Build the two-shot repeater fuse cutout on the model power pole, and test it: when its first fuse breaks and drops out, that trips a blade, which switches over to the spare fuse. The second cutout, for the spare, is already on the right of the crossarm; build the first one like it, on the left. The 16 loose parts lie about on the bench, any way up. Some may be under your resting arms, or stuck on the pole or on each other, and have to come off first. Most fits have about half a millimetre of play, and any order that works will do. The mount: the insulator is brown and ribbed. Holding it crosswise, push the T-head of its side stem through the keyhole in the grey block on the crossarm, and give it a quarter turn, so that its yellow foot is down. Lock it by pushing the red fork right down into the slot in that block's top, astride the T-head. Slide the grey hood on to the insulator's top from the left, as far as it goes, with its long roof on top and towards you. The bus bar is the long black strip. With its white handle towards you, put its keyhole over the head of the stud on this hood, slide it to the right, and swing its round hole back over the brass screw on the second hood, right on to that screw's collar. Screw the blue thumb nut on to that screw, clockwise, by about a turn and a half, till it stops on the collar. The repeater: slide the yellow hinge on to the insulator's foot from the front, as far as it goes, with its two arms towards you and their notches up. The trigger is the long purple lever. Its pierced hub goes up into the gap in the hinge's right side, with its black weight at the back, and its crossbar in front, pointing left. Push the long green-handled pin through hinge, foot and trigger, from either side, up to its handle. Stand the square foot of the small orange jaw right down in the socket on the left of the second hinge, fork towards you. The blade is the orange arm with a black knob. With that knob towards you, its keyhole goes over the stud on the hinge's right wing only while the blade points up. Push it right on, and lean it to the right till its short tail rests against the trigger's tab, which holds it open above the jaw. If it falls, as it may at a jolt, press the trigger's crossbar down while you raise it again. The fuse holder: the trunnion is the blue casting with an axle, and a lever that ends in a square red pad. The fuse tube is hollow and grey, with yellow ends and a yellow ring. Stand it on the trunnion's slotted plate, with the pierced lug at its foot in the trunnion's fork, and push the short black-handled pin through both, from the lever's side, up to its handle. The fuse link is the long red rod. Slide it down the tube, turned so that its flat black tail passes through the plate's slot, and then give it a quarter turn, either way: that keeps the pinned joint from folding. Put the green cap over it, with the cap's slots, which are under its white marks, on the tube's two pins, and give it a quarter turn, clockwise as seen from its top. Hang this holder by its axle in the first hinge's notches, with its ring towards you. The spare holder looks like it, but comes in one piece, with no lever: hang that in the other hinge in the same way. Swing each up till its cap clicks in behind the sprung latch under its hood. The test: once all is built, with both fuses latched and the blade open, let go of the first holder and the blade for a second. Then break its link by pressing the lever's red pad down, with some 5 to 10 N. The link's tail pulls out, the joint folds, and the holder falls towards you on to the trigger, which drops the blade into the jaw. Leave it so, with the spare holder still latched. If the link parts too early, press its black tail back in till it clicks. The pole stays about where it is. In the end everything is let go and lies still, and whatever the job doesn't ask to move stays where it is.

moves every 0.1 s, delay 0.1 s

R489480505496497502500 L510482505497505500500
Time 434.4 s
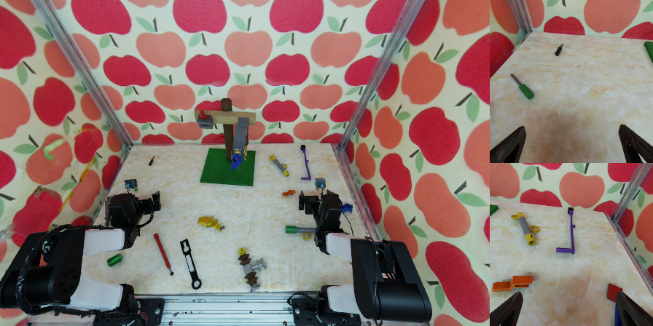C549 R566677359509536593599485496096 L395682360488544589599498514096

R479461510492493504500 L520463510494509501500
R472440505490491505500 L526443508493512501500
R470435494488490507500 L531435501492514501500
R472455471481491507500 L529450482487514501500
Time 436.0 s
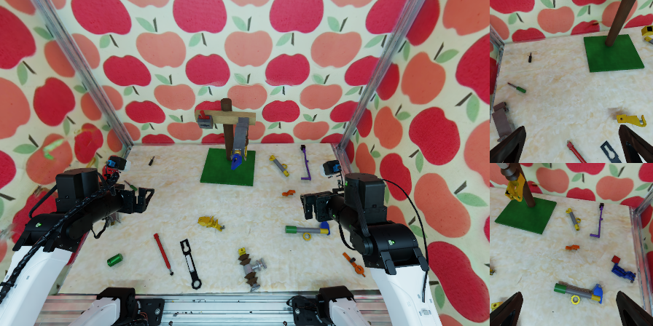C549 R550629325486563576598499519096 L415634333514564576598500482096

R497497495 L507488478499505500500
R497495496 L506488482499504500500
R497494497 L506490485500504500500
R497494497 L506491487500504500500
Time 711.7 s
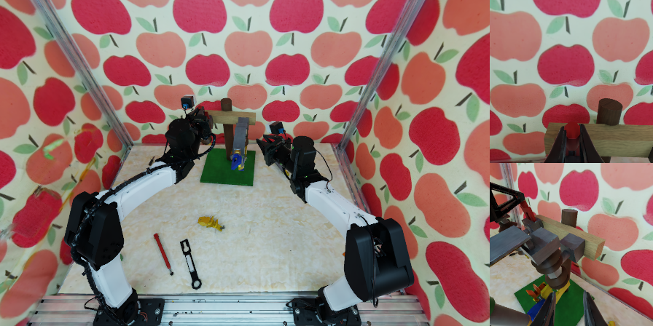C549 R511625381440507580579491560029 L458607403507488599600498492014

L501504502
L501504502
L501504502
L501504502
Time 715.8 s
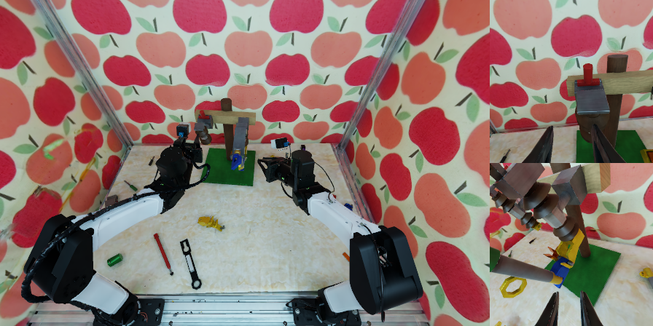C549 R512644371438527574578531554022 L448623383500499600599512500040

R493517477487497507500 L469487490503490497500
R492518476486497507500 L471494499501491494500
R491522474484496507500 L466505503497490493500
R492517477487496506500 L474503501498492493500
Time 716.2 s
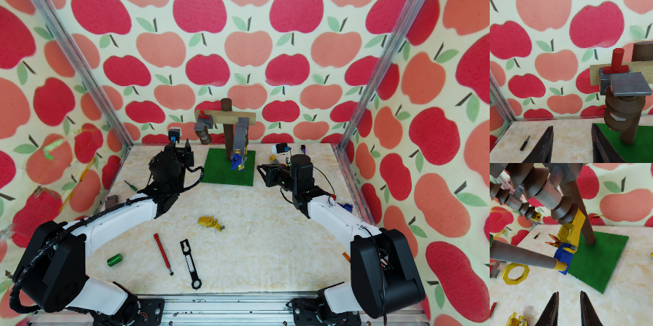C549 R510650366436533569575544549022 L438627382488503599598513511040

R492517477486496506500 L477509503496492492500
R490518476485496506500 L477514505495492491500
R489521473483496507500 L472522508493491490500
R490517476487496505500 L477515506495492492500
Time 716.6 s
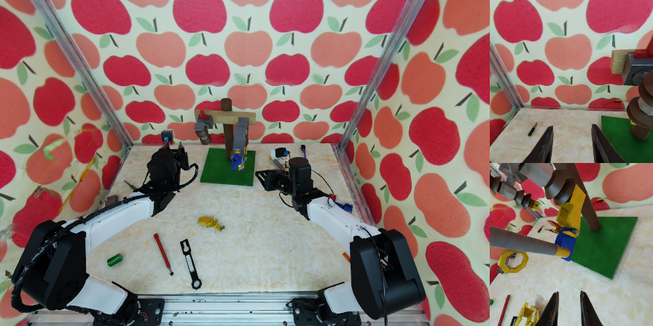C549 R509653363434538565573552544022 L431633383482510598598510517040

R489517476486496505500 L478515505495492491500
R488516476485495506500 L477515504495491491500
R485519473483494506500 L472519505494489490500
R488516477486495505500 L478511505497491492500
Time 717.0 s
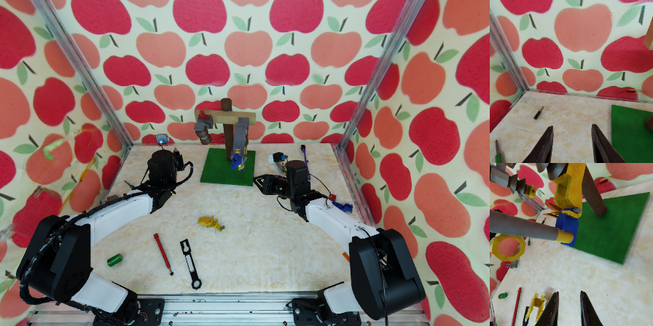C549 R506657359430543557569562538022 L422645384473524593596507526040

R487519477485494505500 L478509504497491491500
R485521476483494505500 L477508504498490490500
R482524475481493505500 L472511504497488489500
R479524473480492505500 L469515503496487489500
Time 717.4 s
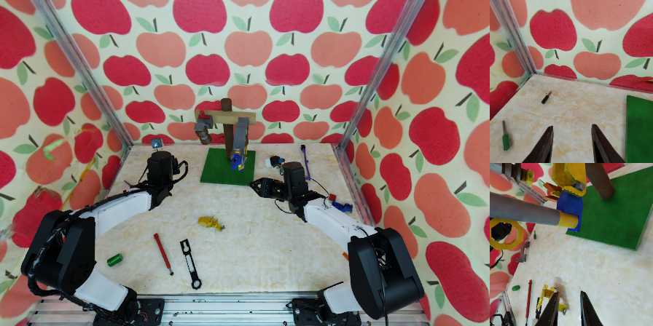C549 R503660355427546551565568533022 L416653384468533589594505533040

R478521473480491505500 L470516502495486489500
R478516475481491505500 L472514501496486489500
R477512477481490505500 L471514499497486489500
R475510477481490506500 L470515497497485490500
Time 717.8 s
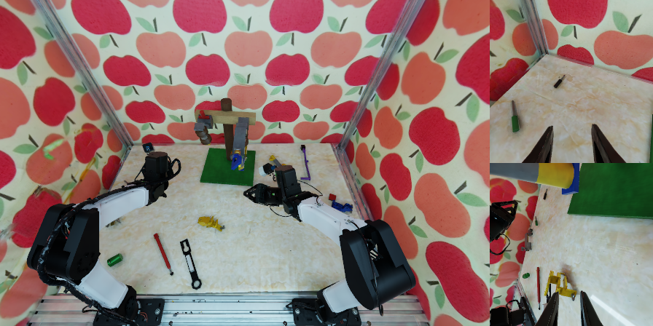C549 R497667349422552535561576523022 L405664383459546578589502546040

R476510477482490505500 L472513497497485491500
R475511474481489505500 L472514495497485491500
R474510474480489505500 L471514493497484491500
R476508475481489505500 L473511493498484492500
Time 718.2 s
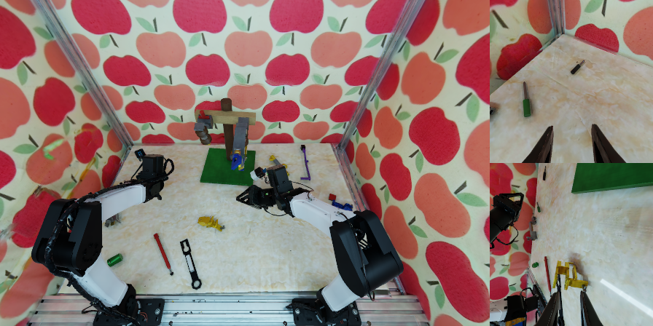C549 R490670345418553520556581515022 L395674379452556567581500558040

R476508474481489505500 L472512492497483492500
R476507472480489504500 L472513490497483492500
R478506473481490504500 L474510490498484493500
R479506473481490504500 L475510489498484494500
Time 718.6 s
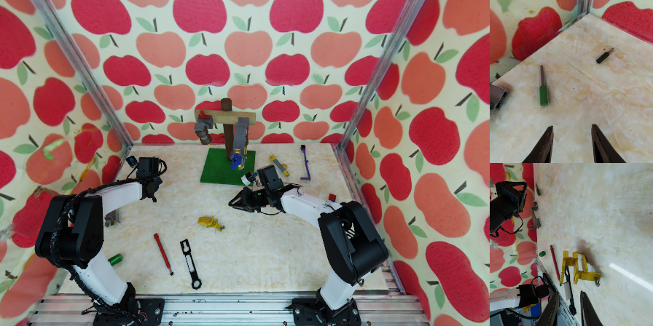C549 R482672340415553504553585506022 L386682375447565554571500570040

R482506475482491503500 L479507491499485495500
R484506477483492503500 L481504493500487495500
R486504478485493503500 L483502495500488496500
R491502481489494502500 L488496499502491498500
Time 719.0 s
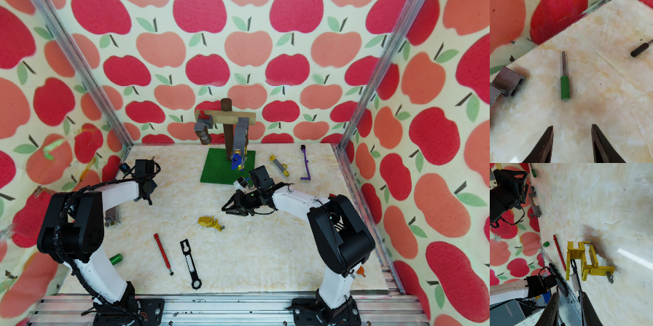C549 R477674336415551492552586498022 L380688370444571543562502578040

R491503485492495502500 L491496506503494499500
R490504488494496502500 L492495509504497500500
R489505489495497502500 L491495512504497500500
R489505490496497502500 L491494513505498501500
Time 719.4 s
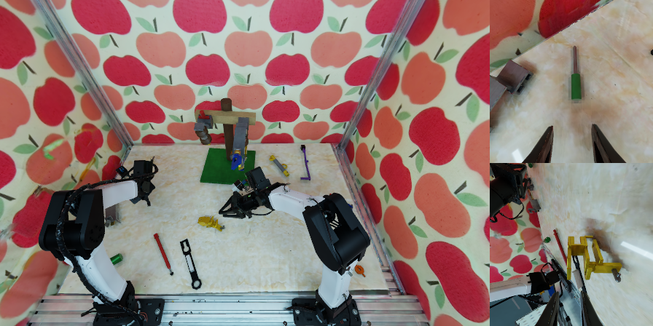C549 R475675334415551488552585495022 L378691368443573539559503581040

R489504491498498502500 L493492516506499501500
R490504492498498502500 L493492517507499501500
R490505493498498502500 L493491517506500501500
R494506494 L494490516506500501500
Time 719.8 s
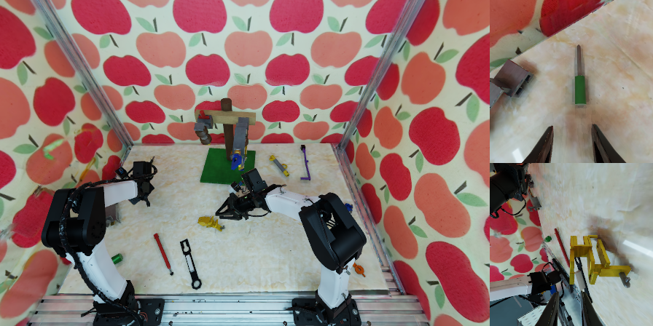C549 R472675333414550487551586495022 L376693369443573538558503581040

R497506494 L496487515506500500500
R498504494 L498486515506500500500
R499503494 L499485514506500500500
R499504494 L499486513506500501500
